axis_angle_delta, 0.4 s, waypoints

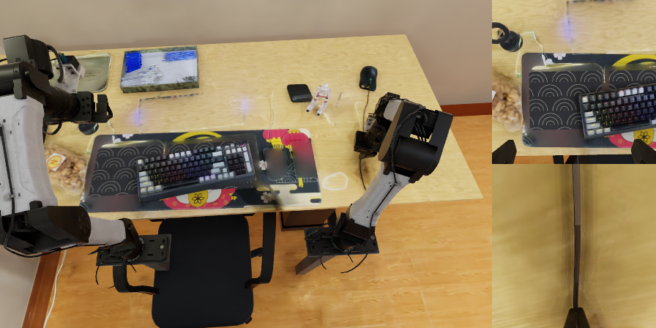R 281 -436 17, -4 2 -100, -32 -95 -1, 2. L 276 352 305, 43 0 -90, 0 -100 0, 95. Camera -165 -25 862, 46 -1 -89, -4 -100 -1

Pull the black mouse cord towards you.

right position: -4.7 0.0 0.6; rotation: -0.25 -0.74 0.62 2.8; gripper: 0.0
left position: 0.0 0.0 0.0
